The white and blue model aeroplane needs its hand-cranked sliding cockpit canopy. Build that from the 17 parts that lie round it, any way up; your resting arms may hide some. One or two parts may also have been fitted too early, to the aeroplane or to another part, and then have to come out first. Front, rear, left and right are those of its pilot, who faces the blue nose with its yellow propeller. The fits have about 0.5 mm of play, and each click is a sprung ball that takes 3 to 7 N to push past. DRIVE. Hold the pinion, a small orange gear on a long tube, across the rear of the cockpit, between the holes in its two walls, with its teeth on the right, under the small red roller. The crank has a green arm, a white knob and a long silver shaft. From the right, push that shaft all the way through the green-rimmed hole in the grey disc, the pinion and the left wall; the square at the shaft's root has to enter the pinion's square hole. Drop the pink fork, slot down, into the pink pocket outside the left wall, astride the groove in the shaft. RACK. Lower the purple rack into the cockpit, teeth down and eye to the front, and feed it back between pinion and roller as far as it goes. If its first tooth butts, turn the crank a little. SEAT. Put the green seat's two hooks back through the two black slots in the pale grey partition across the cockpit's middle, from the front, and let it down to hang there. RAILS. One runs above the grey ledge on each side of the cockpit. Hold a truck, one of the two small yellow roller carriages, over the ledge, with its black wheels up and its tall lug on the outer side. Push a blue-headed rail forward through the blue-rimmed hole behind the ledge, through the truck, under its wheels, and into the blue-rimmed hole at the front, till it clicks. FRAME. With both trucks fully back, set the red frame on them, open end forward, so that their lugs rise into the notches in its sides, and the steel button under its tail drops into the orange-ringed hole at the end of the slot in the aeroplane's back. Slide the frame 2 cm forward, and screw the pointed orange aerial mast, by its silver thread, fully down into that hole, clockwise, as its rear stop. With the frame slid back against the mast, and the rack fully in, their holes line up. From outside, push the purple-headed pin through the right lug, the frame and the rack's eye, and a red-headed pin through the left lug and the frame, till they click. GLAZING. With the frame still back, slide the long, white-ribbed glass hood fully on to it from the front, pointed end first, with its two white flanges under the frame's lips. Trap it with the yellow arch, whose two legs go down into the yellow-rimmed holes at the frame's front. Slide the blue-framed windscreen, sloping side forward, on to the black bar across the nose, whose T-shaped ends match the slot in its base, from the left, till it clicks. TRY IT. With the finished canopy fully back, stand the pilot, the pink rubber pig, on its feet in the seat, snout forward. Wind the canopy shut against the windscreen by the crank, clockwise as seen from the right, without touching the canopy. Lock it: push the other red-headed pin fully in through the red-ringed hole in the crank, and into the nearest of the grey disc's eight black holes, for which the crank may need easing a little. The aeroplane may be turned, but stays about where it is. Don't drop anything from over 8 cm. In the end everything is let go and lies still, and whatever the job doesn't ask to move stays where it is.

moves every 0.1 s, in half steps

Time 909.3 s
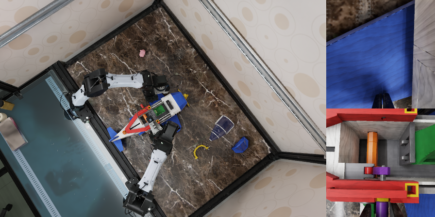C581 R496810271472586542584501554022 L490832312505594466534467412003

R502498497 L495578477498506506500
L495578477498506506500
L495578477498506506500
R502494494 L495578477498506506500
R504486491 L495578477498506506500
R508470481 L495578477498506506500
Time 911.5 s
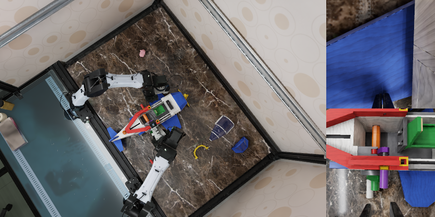C581 R500799265471587541584502554022 L490832312505594466534467412002

R503486507 L495578477498506506500
R504488505 L495578477498506506500
R500494503 L495578477498506506500
L495578477498506506500
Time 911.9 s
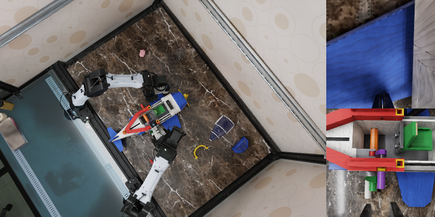C581 R500798265472586542584501554022 L490832312505594466534467412002

L495578477498506506500
L495578477498506506500
L493560483499506504500
L493540490499506504500
L493500500498504506500
L490462510498504506500
L493418510
L494378508
L490394503
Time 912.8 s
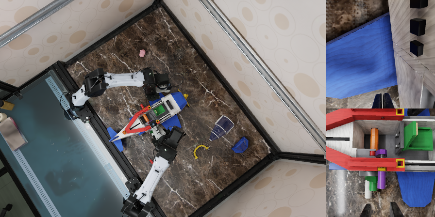C581 R500798265472586542584501554022 L492823312504594466533467412002

L480422500
L473454500
L480468500
L490468503
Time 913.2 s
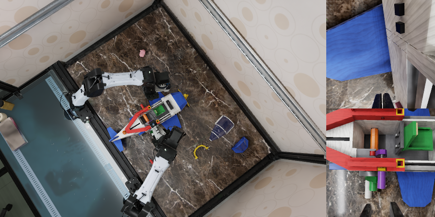C581 R500798265472586542584501554022 L490819312500594465534467412002

L495468504502502494500
L497468505500502493500
L498470506500502493500
L498470506500502493500
L499470504500502493500
L499470504500502493500
L499470504500502493500
L499470504500502493500
L499468504500502493500
L499472504500502493500
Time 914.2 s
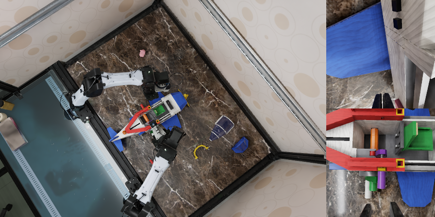C581 R500798265472586542584501554022 L489817312501594465533467411002

L499478504
L499486504
L498490506
L498490506
L498490506
L498490506
L498490506
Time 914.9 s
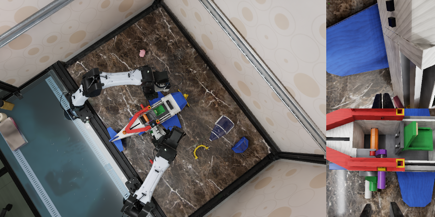C581 R500798265472586542584501554022 L490816312502594465532467411002

L499490504
L499494502
hold
hold
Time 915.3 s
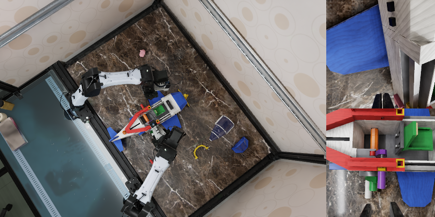C581 R500798265472586542584501554022 L489815312502594465532467411002

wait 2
R517494507498506499500 L490490503499506492500
R532488513498514499500 L480480508497512480500
R567478526497530498500 L457458516494522461500
R596482534491544499500 L449440523489532443500
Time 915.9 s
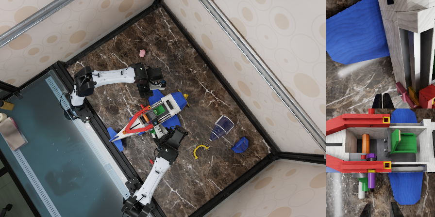C581 R505792268476585547587498549022 L483811314508592463524462411002

R628488535484560501500 L442422530488544425500
R644492529483570503500 L443414531485552411500
R656504516482578504500 L446422523486556413500
R662514508484580506500 L453430513487556419500
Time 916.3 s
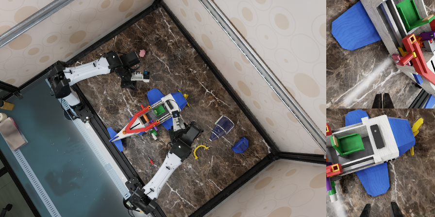C581 R527786275492586550598498520022 L470796321535581453492453412002

R663536503487580505500 L469450502489548436500
R664554502487580505500 L476466493489540450500
R658574500489578505506 L486484485491530469500
R657584504494576501506 L493492483493520483500
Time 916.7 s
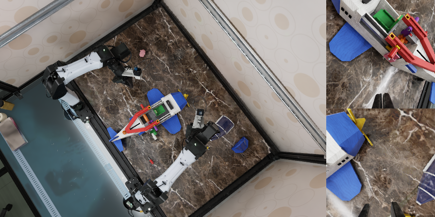C581 R550792275507588547599501483025 L466790323544571445466456417002

R636582499496566499520 L499500484494512491500
R618574496498556496517 L499504487493506495500
R605564494502548494526 L500504490494504498500
R601560493503544492517 L501504491494502498500
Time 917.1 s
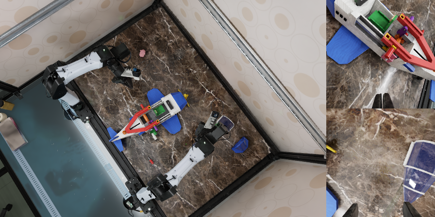C581 R564801274517589543592502460055 L466790322544570443462457418002

R599564489502544494525 L500504493494502498500
R595574484501544496517 L500506493494502498500
R593576480501544496526 L500506493
R594572479502544494517 L500506493
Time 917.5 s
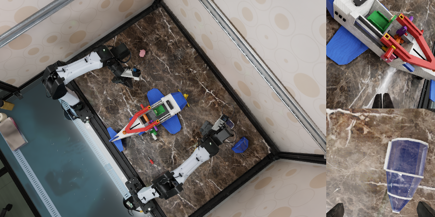C581 R576808271525588541583502444087 L466790322544569443462457418002

R585578487502538494509 L502506494
R580588495501532496500 L502504494
R561582504500522497500 L502504497
R547564509499516494500 L502504497
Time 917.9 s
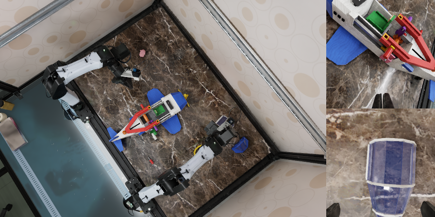C581 R583818271529588538576503435091 L466790321544569442462456419002

R537540507500512493500 L502504497
R534526504500510493500 L502504497
R529524504500510493500 L502504497
R526528501498508496500 L502504497
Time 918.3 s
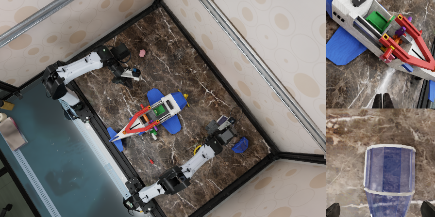C581 R585819272531587539575503434091 L466790321544568442461456419002

R521532498497508498500 L501506498
R520532497497508498500 L501506498
R518534496495508497500 L502504501
R518532496495508497500 L503504502
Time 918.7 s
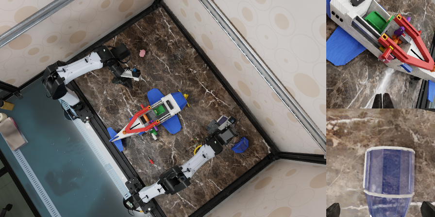C581 R586819272531586539575503434091 L466790321544568441461455419002

R516534494496508499500 L503504502
R516534494496508499500 L503504502
R516534494496508499500 L503504502
R516534494496508499500 L503504502
R516534494496508499500 L503504502
R516534494496508499500 L502504501
R516534494494508498500 L502504501
R516534494494508498500 L502504501
R515530493497508498500
R512520497497506498500
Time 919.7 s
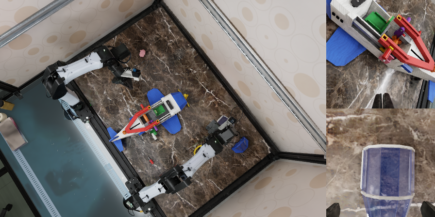C581 R586821272532587538575502433091 L466790321545568441461456419002

R512516497500506497500
R511516495
R511518495
R511518495
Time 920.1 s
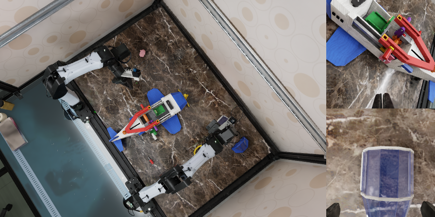C581 R586820272532587538574502433091 L466790321544568441461455419002

R511518495
R509518494
R509518494
R509518494
R509520494
R509518494
R506520495
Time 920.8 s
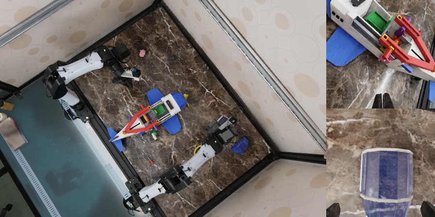C581 R587820272533586539574502433091 L466790321544568441461455419002

R506520495
R505520493
R505520493
R505522493
R506526492494504501500
R510532490494504501500
R510534490493504500500
R509530491494504501500
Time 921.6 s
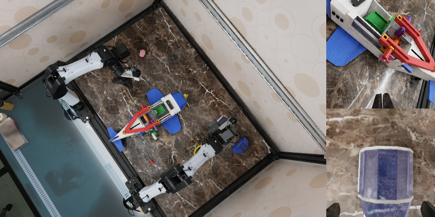C581 R587822272533587537574501432091 L466790321544568441461455419002

R509522491496504499500
R509516494
R509514494
R509514494
R509514494
R509514494
R509514494
R508514496
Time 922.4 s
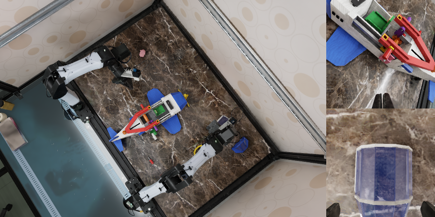C581 R588824271533587536573500432091 L466790321544568441461455419002

R505508496
hold
hold
hold
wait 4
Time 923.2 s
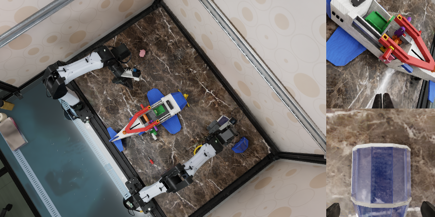C581 R588825271534587535573500431091 L466790321544568441461455419002

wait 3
R499494502
R497488505502498501500
R497490505
R497490505
R498490503
R498490503
R498490503
R498490503
R498490503
R498494503
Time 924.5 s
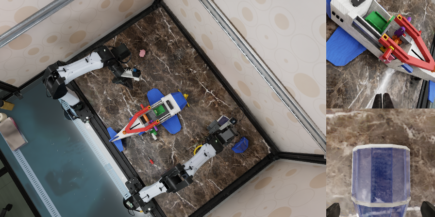C581 R588824271534587535573500431091 L466790321544568441461455419002

R498494503
R498494503
R498494503
R498494503
R498494503
R498494503
R499494502
R498494503
R498494503
R498494503
R498494503
R498494503
R498494503
R498494503
R499494502
R499494502
R500494500
R500494500
R500494500
R500494503
R502494501
R502494501
R502494501
R507502505
R513510509
R520522514
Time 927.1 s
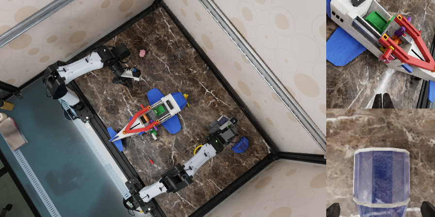C581 R589822272534586537573500431091 L466790321544568441461455419002

R521540515499502502500
R515560510498502506500
R507566505495502507500
R505558503495502507500
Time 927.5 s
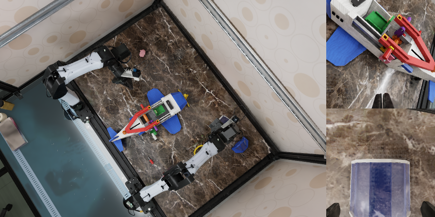C581 R592825274534586537573500431091 L466790321544568441461455419002

R508546506
R510542507
R507544505
R505548503
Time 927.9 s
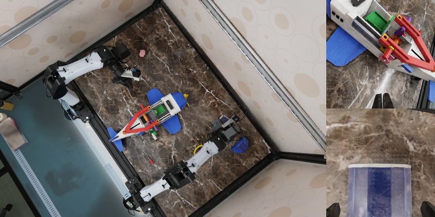C581 R593827275534586537573500431091 L466790321544568441461455419002

R507548505
R505542503
R504538501
R503532500
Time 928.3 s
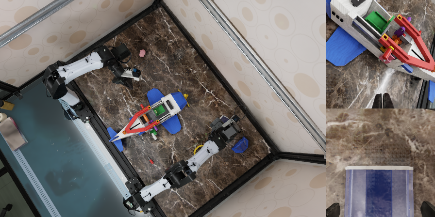C581 R593828275534587536572501431091 L466790321544568441461455419002

R503532500
R503532500
R503532500
R503532500
R503532500
R503528500
R501520498
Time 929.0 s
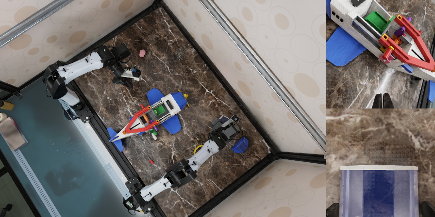C581 R593832275533587536572501431091 L466790321544568441461455419002

R503506500
R504496501
R503498500
R503498500
R503496500
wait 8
R502496501
R503494502503498500500
